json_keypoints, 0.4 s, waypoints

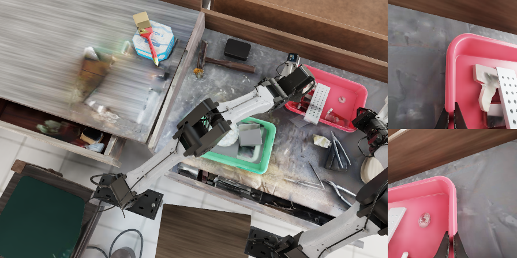R 521 -393 14, 77 20 -60, -5 -93 -37, 6. L 532 -146 11, 61 -29 -74, -5 -94 34, 6. Camera 29 39 892, 27 9 -96, 33 -94 0
{"right": {"points": [428.0, -416.7, 86.6, 521.4, -380.5, 19.2, 520.0, -404.9, 9.3]}, "left": {"points": [458.9, -110.9, 99.9, 531.0, -158.7, 15.7, 532.2, -133.9, 6.8]}}

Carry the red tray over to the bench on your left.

{"right": {"points": [426.1, -414.3, 103.4, 518.7, -382.8, 33.1, 517.2, -401.3, 25.8]}, "left": {"points": [457.7, -108.2, 118.9, 529.6, -151.6, 32.6, 530.7, -132.7, 26.3]}}
